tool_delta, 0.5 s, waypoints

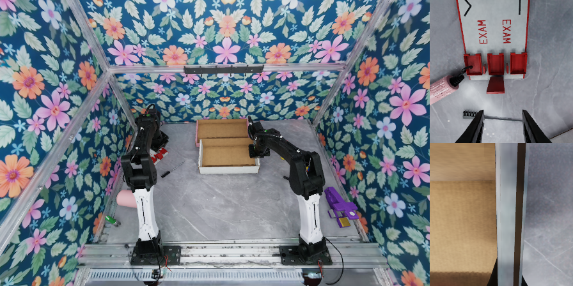R 213 864 572, 2 97 23, 100 -2 1, 10. L -306 814 589, -8 99 10, 63 -3 77, 42. Camera 910, -1 79 61, 100 2 0

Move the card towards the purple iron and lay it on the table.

R499500501499500498490 L500497509503499499501
